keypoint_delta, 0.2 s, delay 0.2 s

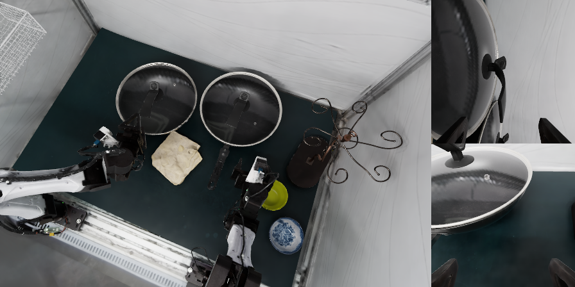R 135 843 186, 20 43 88, 96 8 -25, 94. L -251 750 306, 16 22 96, 9 -97 21, 73. Camera 939, 0 95 30, 100 0 0

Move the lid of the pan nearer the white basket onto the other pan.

L512500498487503501496495502
